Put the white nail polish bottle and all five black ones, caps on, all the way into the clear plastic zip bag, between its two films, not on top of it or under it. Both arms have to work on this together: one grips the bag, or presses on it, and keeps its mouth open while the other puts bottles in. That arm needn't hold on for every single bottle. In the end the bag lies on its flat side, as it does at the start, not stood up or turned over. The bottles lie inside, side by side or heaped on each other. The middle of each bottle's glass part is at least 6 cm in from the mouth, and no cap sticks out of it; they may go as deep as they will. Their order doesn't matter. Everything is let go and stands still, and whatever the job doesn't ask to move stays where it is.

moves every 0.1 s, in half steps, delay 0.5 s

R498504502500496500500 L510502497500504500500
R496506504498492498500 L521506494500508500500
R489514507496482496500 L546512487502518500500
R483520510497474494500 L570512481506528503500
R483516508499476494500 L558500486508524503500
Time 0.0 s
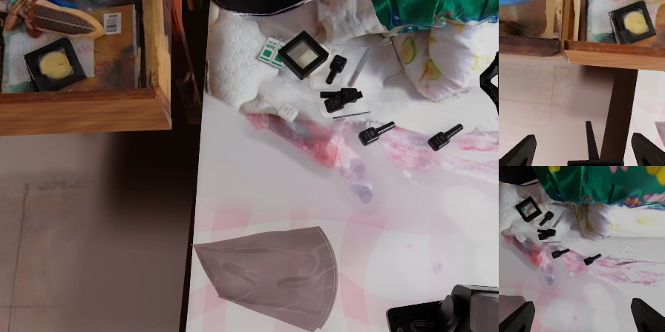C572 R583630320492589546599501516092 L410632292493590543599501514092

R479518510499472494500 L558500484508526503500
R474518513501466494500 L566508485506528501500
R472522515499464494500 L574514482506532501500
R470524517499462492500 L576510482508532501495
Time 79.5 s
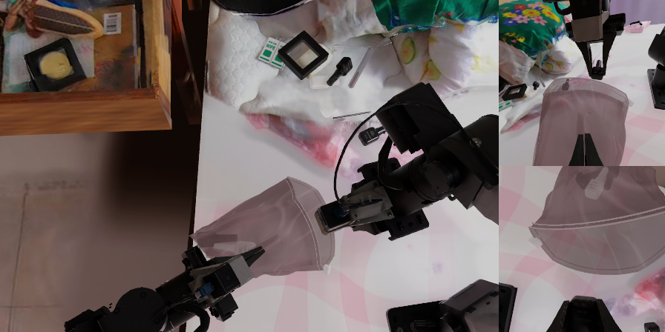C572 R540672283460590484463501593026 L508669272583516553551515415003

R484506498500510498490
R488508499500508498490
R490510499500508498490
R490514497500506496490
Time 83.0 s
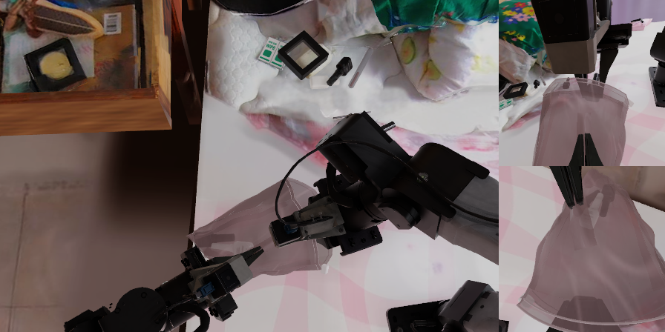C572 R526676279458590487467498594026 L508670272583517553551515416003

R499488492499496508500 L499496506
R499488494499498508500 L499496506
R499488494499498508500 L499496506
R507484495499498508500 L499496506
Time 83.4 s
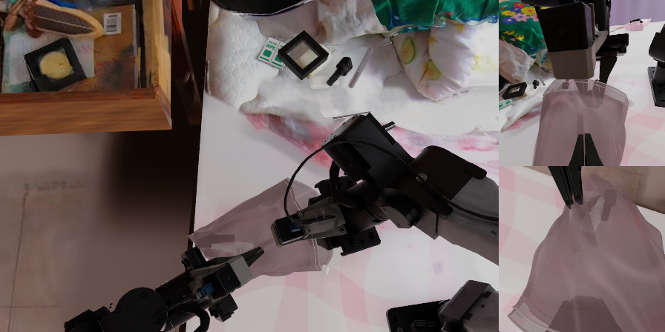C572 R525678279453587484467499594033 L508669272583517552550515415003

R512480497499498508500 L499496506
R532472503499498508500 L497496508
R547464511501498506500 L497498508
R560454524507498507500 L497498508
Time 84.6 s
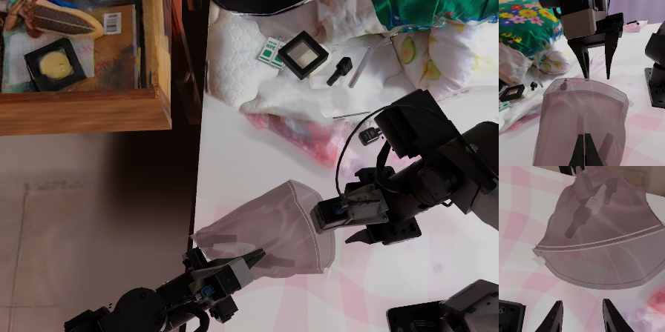C572 R538673281451585480471506596039 L508669271584516551549515414003

R519500530491558505500 L499498506
R519504530490560503500 L500498504
R521506530490560503500
R523508535490562503500
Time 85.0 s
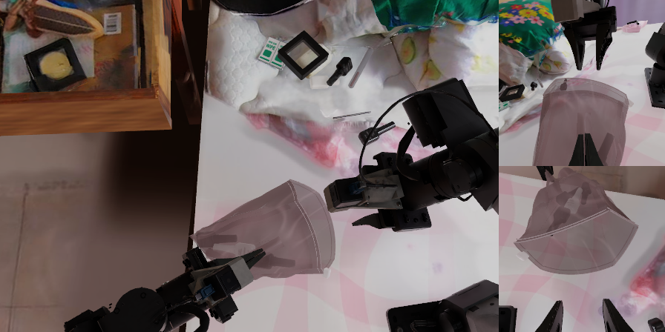C572 R540669287444583491484500599039 L508669271584516552550515414003

R526510537490564501500
R526510539492564501500
R528512541492564501500
R528512541494564501500
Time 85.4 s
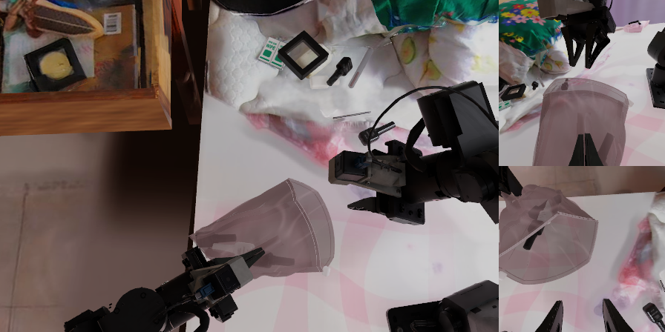C572 R539669293439579505510501600039 L508669272584516552550515415003

R528514543494566501500
R528514543494566501500
R528514543494566501500
R529514545496566502500
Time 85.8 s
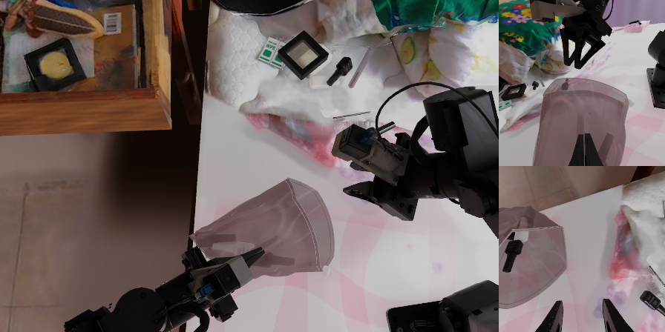C572 R539669299439577520536504593039 L508669272584516553551515415003

R529512547498566502500
R531514549500568502500
R533518552500568502500
R535522552498570500500
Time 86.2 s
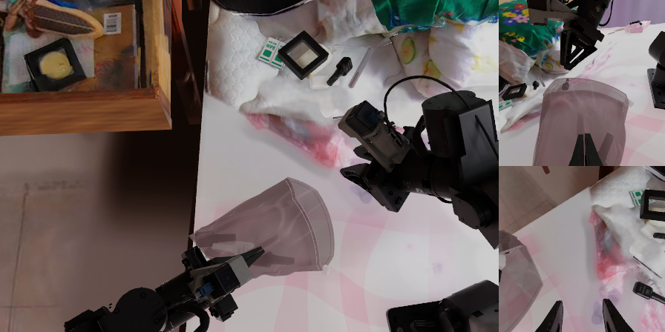C572 R540671305443575535560508580039 L508669272583516553551515415003

R537522554498570500500
R536520556502570500500
R538518558504572498500
R540516556504572498500
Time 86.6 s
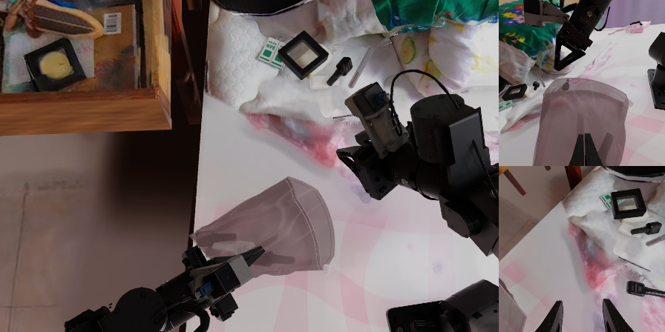C572 R540671312450572549578512562039 L508669272583516553551515415003

R540510560506572499500
R537496566512572501500
R533482574518572502500
R528472577522572502500
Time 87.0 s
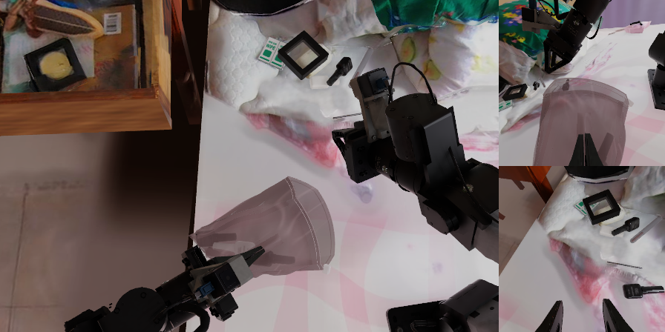C572 R539674319463571560591515538039 L508669272583516553551515415003

R528472577522570502500
R528472577522570500500
R528472577524570500500
R528472575524570500500
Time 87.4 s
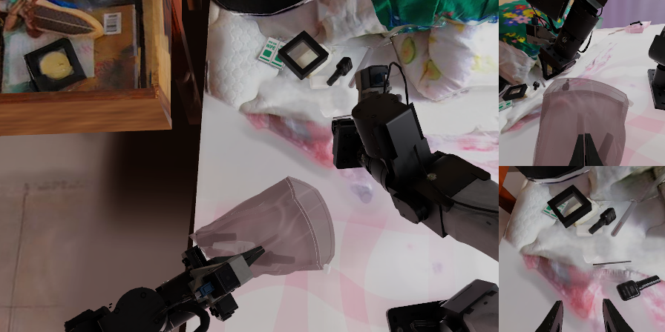C572 R541681325482573566598515510039 L508669272583516553551515415003

R531476572522570498500
R529476567524566499500
R526474561524560497500
R525470551524550497500
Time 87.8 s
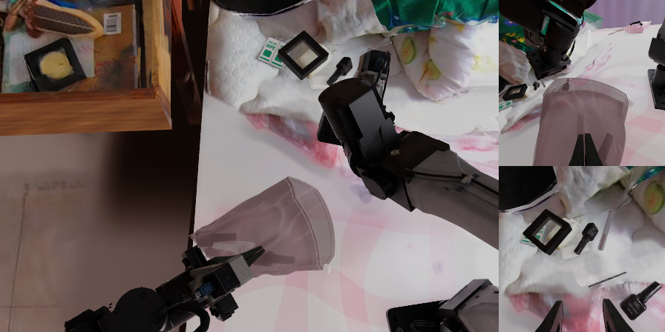C572 R541683335502570571597515483039 L508669272583516553551515415003

R522472544524542497500
R520474536521532496500
R519478530519528494500
R519478528517524492500
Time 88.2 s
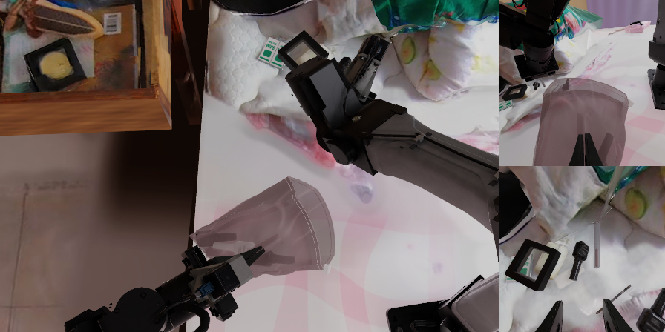C572 R542685344522568569589515456039 L508669272583516553551515415003

R517474526515520492500
R516476522515516492500
R516480522515514492500
R516480518513512491500
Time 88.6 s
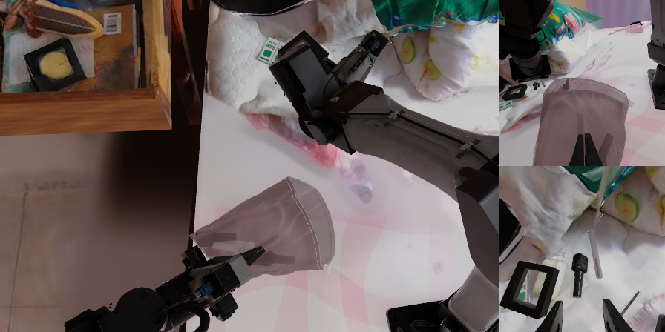C572 R542686349533566568580518443039 L508669272583516553551515415003

R514474518513510491500
R514468520513510493500
R514468520513510493500
R514468520513510491500
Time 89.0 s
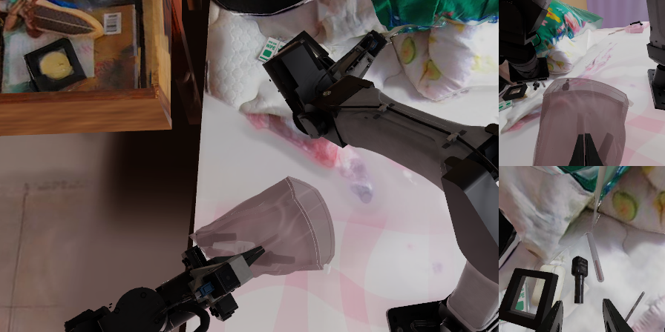C572 R543688350536565567577519439039 L508669272583516553551515415003

R514470518513508491500
R516470516513508491500
R516470516511508491500
R517472514511508489500
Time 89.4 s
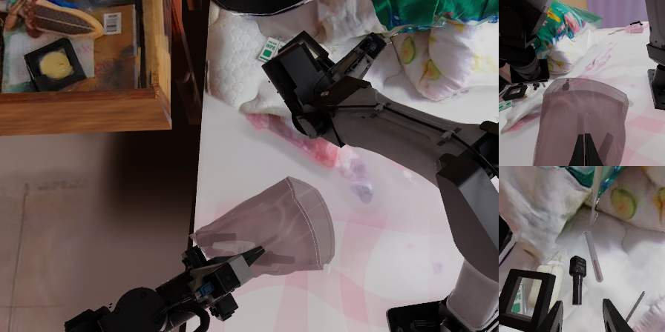C572 R543689350537565566576519438039 L508669272583516553551515415003

R517472514511508491500
R517472514511508489500
R517472514511508489500
R517472514511508491500
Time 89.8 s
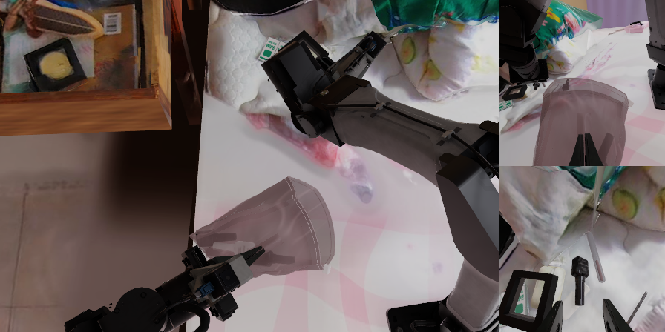C572 R542689351537565567576520438039 L508669272583516553551515415003

R517472514511508491500
R517472514511508491500
R517472514511508491500
R517472514511508491500
R515474514511508491500
R513478511509506493500
R511488507505504494500
R510492505
R508494503
R508494505
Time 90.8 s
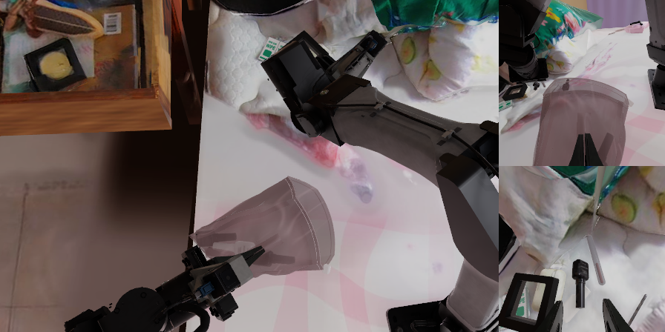C572 R543687351539563568576520438039 L508669272583516553551515415003

R508494505
R508494503
R508494505
R506500505
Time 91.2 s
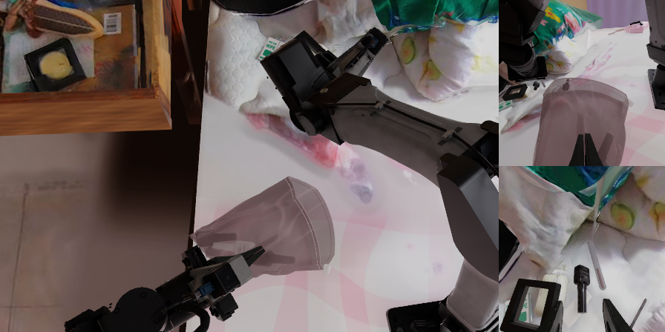C572 R543686352540561568575520437039 L508669272583516553551515415003

R505506507
R505522511
R503536514
R505548513498502496500
R507556511497502494500
R505552509495502493500
R505548507497502494500
R503536508
R501526508
R505518507
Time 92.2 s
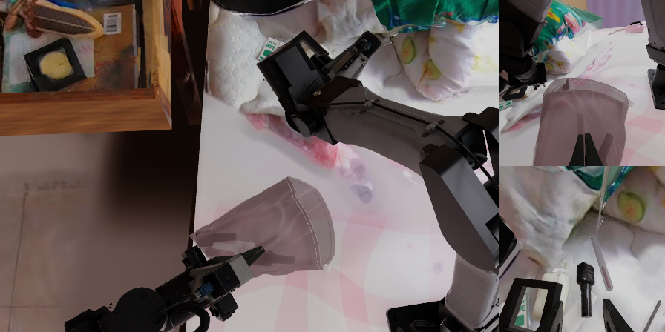C572 R542691354540560569575522438039 L508669272583516553551515415003

R508512505
R508506505500502498477
R508504505500502498477
R508504505500502498486
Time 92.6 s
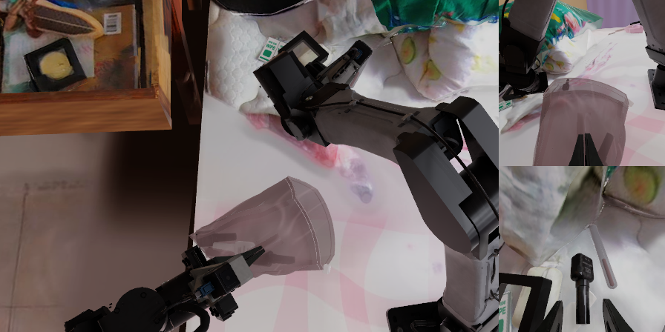C572 R541699355541561568575519437039 L508669272583516553551515415003

R508504505
R508504505500502498494
R506506503500502498495
R506506503500502498486
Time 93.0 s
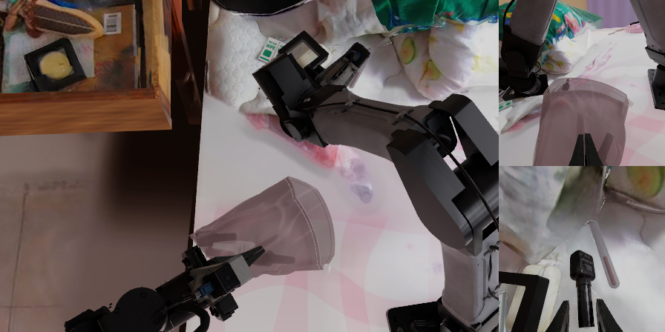C572 R541701355541561568575519437022 L508669272583516553551515415003

R508506503500502498486
R506506503500502498487
R506506503
R508506505
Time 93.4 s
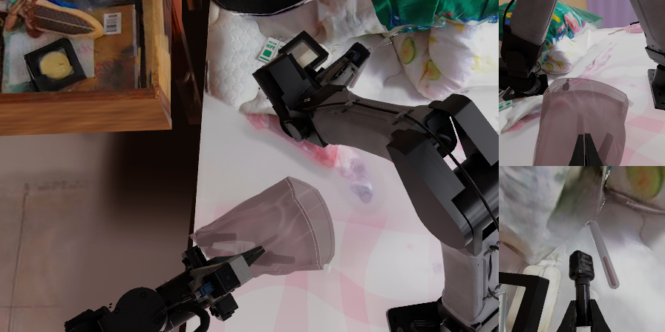C572 R541701355541561568575519437014 L508669272583516553551515415003

R506502503
R506500503
R504492500
R504484498502502500490
R500466496504500500490
R499448492508500503490
R498428478508494503490
R497412468512486503490
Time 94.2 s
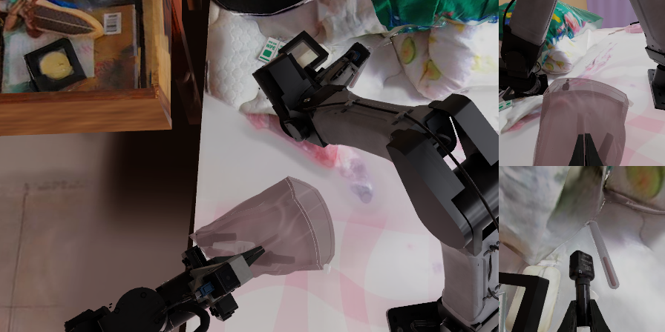C572 R541701355542561568575519437014 L508669272583516553551515415003

R508416446506474501490
R513432433501464494490
R518448425495456489490
R514456423493450487490
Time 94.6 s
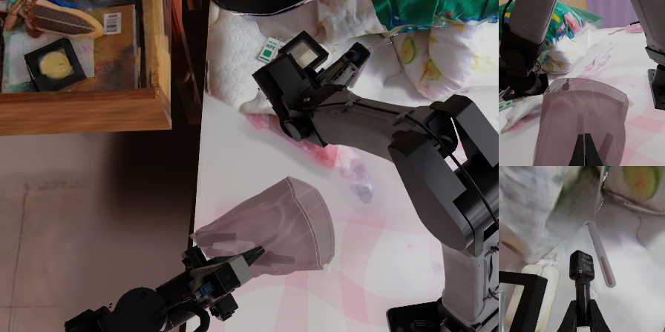C572 R541699354542561568576518437014 L508669272583516553551515415003

R512464423492446485490
R510466425492444485490
R508470426493442485490
R505472428493440485490
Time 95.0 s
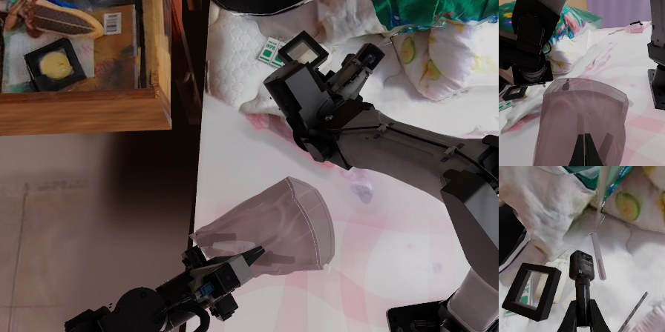C572 R542687347532558575581524447013 L508669272583516553551515415003

R503476430495440485490
R503480432495440485490
R505488432494440483490
R503490434495440485490
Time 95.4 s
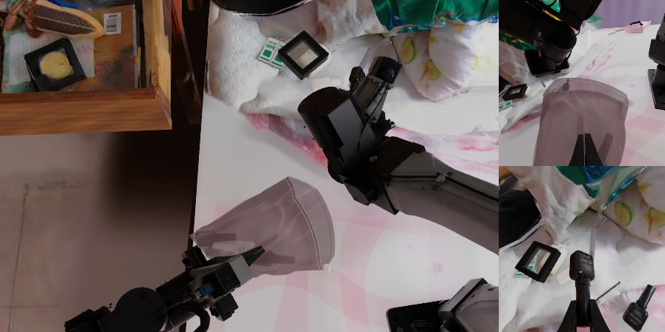C572 R544680335515559580592520468013 L508669272583516553551515415003

R504492440497442486490
R502494440497442486490
R500496442497440486490
R498496443499438488490
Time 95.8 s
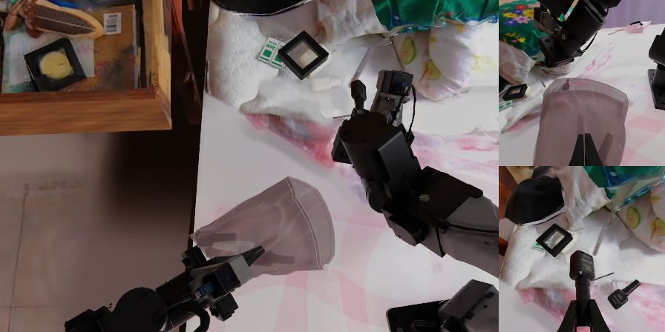C572 R545673325495559581599516494013 L508669272583516553551515415003

R494496445501438490490
R490500443501436490490
R488500444503434490490
R485498446505434492490
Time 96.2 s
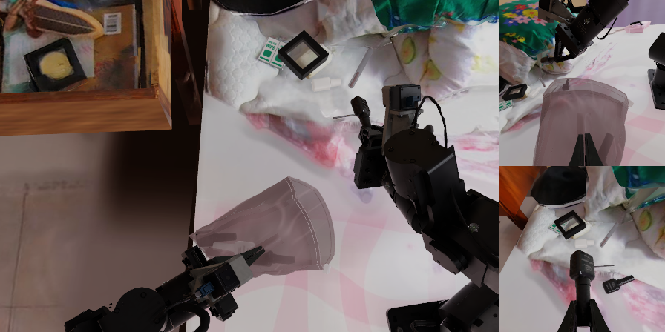C572 R547669317478560577598511519013 L508669272583516553551515415003

R483492450507434493490
R481486452509432495490
R478476458512432499490
R476462463518432502490
